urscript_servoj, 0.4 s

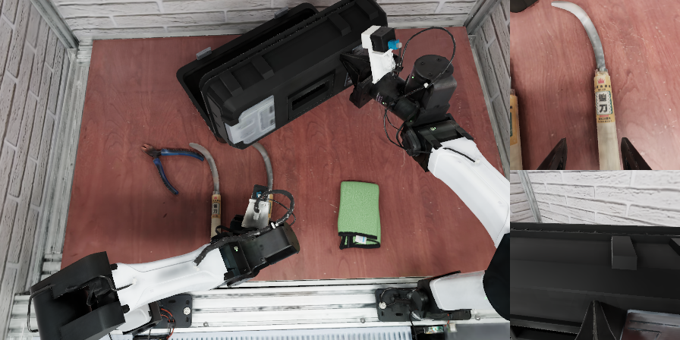R joints 13 89 61 17 -26 -5, 461 -132 283, 77 61 -19, 62 -79 -2, 0. L joints -69 86 41 -22 -31 -49, 189 52 61, 59 -13 -80, -22 -98 0, 50. Camera 10 50 915, 33 1 -94, -3 -100 -2
servoj([0.2183, 1.5543, 1.0667, 0.2924, -0.4482, -0.0799]) # right
rq_move(255) # right
servoj([-1.1970, 1.4941, 0.7195, -0.3832, -0.5400, -0.8576]) # left
rq_move(121) # left

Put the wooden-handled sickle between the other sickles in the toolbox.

servoj([-1.2208, 1.5402, 0.7286, -0.3490, -0.5900, -0.8959]) # left
rq_move(120) # left
